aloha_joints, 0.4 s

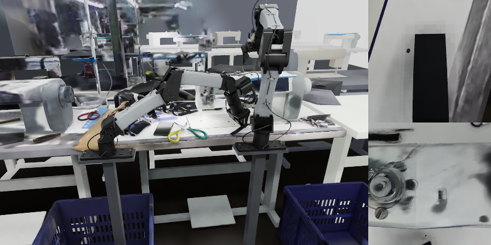R joints -12 76 98 -84 -5 -11, 272 -349 311, 49 0 -87, 2 -100 1, 85. L joints -76 152 142 -52 -3 -4, 158 -286 41, 17 -43 -89, -94 -33 -2, 19. Camera -914 86 510, 92 -8 -38, -9 -100 -1
[-1.325, 2.657, 2.471, -0.910, -0.059, -0.073, 0.21, -0.203, 1.321, 1.711, -1.460, -0.095, -0.196, 0.92]

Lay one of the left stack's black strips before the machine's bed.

[-1.331, 2.698, 2.482, -0.907, -0.037, -0.060, 0.18, -0.203, 1.321, 1.711, -1.460, -0.095, -0.196, 0.93]
